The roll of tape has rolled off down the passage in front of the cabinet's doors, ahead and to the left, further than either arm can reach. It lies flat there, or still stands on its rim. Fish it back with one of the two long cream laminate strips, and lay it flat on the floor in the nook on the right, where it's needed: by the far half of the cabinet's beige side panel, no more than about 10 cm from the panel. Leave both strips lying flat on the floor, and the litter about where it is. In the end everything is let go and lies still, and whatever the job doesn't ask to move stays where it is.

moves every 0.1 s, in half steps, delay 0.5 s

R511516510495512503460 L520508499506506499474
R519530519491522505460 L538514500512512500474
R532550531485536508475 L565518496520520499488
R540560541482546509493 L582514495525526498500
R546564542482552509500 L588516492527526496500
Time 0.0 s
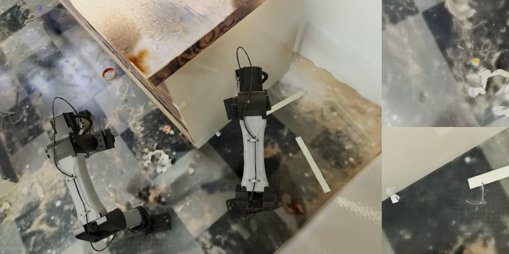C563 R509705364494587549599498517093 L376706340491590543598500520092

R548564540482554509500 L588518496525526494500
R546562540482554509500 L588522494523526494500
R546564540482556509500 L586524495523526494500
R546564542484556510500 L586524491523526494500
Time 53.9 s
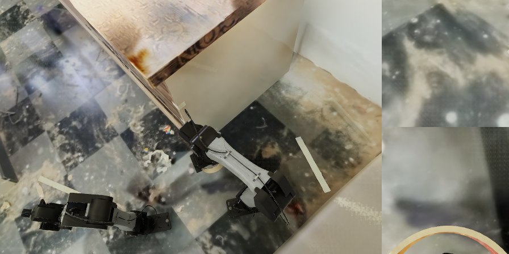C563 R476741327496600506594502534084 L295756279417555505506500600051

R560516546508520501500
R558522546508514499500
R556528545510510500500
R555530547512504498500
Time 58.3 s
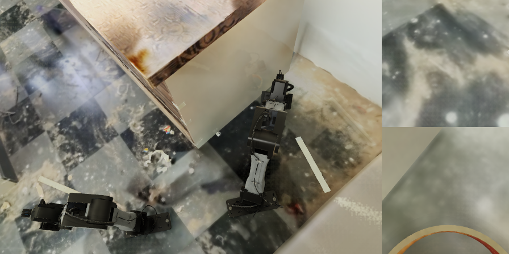C563 R548778412516576563597499476084 L295756279417555505506500600051

R501502496500500500506
hold
hold
hold
R498480488
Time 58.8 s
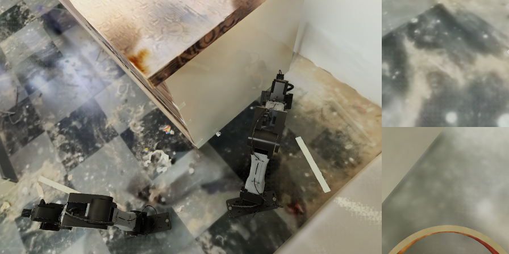C563 R548779413516576563597499476091 L295756279417555505506500600051

R495464479
R491444466
R490420458
R491412454506498499500
R488418447506498499500
R484438437
R486452433
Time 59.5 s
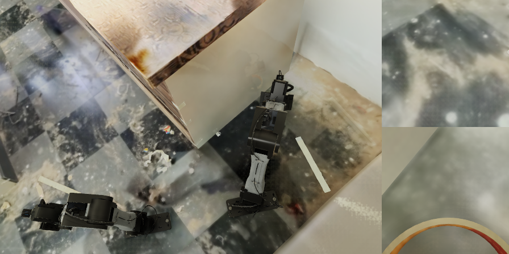C563 R547778410516577561597499476091 L295756279417555505506500600051

R490466448
R491474454
R491480454
R491482454
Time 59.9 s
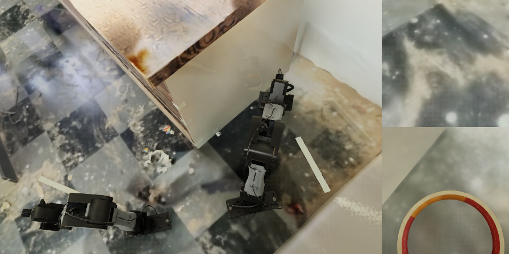C563 R545768404516576563597500476091 L295756279417555505506500600051

R494480461
R495482469
R494486471
R494488471
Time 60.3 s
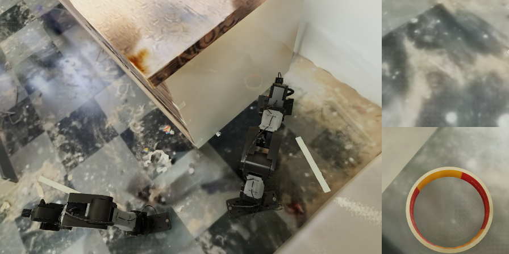C563 R543763396516576563597500476091 L295756279417555505506500600051

R495488469
R494486471
R496486473
R497488479
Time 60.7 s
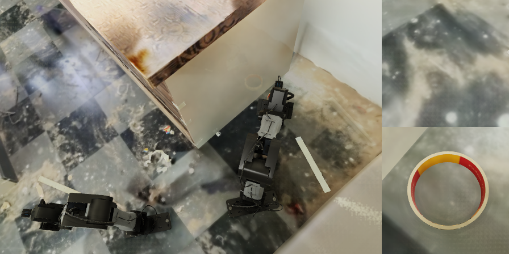C563 R542762392516576563597500476091 L295756279417555505506500600051

R499492484
R498494486
R496494485
R498492486
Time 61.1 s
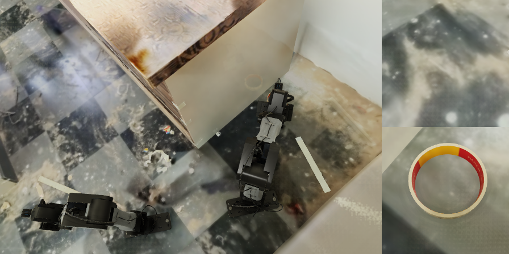C563 R542761390516576563597500476091 L295756279417555505506500600051

R498492486
R498492486
R498492486
R498492486
R498490488
R499492492
R499496496
R499500496
R499500496
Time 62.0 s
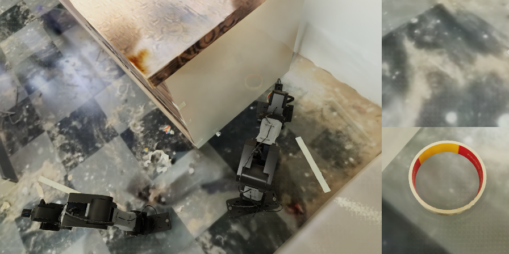C563 R542761389516576563597500476091 L295756279417555505506500600051

R499500496
R499500496
R499500496
hold
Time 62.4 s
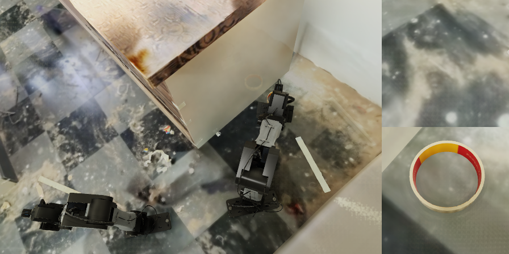C563 R541760388516575564597500477091 L295756279417555505506500600051

hold
hold
hold
hold
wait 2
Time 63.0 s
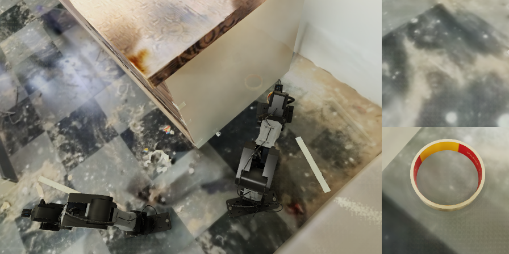C563 R541760388515575564597500477091 L295756279417555505506500600051

hold
hold
hold
hold
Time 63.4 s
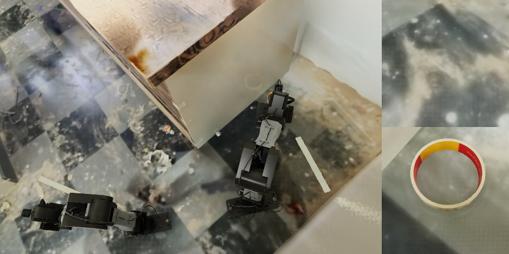C563 R541760388515575564597500477091 L295756279417555505506500600051

hold
hold
hold
hold
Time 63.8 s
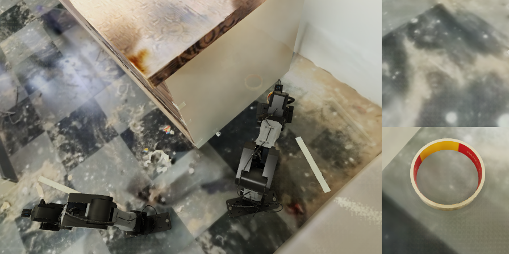C563 R541760388515575564597500477091 L295756279417555505506500600051

done
